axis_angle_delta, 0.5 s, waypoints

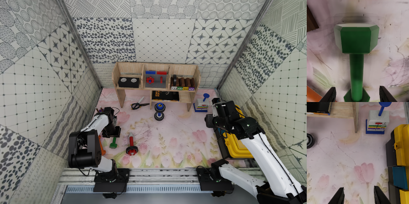R 238 -255 275, 61 0 -79, 1 -100 1, 42. L 231 333 52, -1 0 -100, -1 -100 0, 61. Camera -122 72 881, 62 -1 -78, 0 -100 1

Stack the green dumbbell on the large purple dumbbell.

right position: 0.0 0.0 0.0; gripper: 4.3
left position: 0.6 0.1 -2.3; rotation: 0.25 -0.97 0.05 0.9; gripper: 6.2
